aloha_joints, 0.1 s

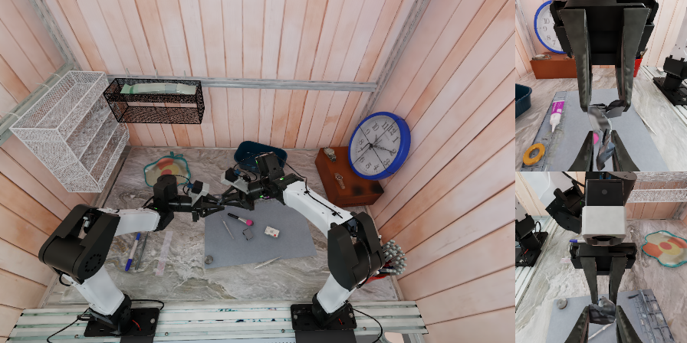R joints 27 96 73 -24 -54 -40, 308 6 218, -1 90 -43, 100 0 -2, 25. L joints -20 101 45 41 69 13, 309 24 176, 0 -99 -10, -100 -1 2, 17. Camera -105 -59 853, 64 -5 -77, -3 -100 4
[-0.348, 1.762, 0.781, 0.717, 1.204, 0.230, 0.19, 0.476, 1.678, 1.270, -0.415, -0.935, -0.695, 0.27]

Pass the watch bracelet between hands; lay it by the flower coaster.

[-0.348, 1.762, 0.781, 0.720, 1.204, 0.230, 0.10, 0.476, 1.678, 1.270, -0.416, -0.935, -0.695, 0.22]
